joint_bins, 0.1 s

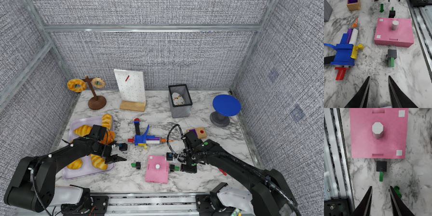R joints 34 67 37 -46 -16 -49, 153 -146 67, 3 36 -93, 100 -9 0, 36. L joints -11 79 34 -30 43 72, 209 143 67, 5 -71 -70, -100 -2 -5, 36. Camera -128 -44 878, 63 -1 -78, -1 -100 0

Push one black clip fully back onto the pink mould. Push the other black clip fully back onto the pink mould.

128 128 128 128 128 128 98 126 128 128 127 127 129 98
